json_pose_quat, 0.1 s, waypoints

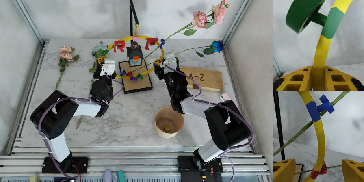R 435 -148 219, 98 20 -2, 20 -97 13, 57. L 423 136 242, 97 14 20, 19 -95 -26, 10. Camera -158 -9 950, 50 -1 -87, -1 -100 1
{"right": {"position": [0.435, -0.148, 0.219], "rotation": [0.025, -0.705, -0.115, -0.700], "gripper": 0.057}, "left": {"position": [0.423, 0.136, 0.242], "rotation": [0.156, -0.630, 0.039, -0.760], "gripper": 0.010}}

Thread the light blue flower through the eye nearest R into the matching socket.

{"right": {"position": [0.473, -0.144, 0.227], "rotation": [0.018, -0.700, -0.108, -0.706]}, "left": {"rotation": [0.159, -0.631, 0.036, -0.758], "gripper": 0.000}}
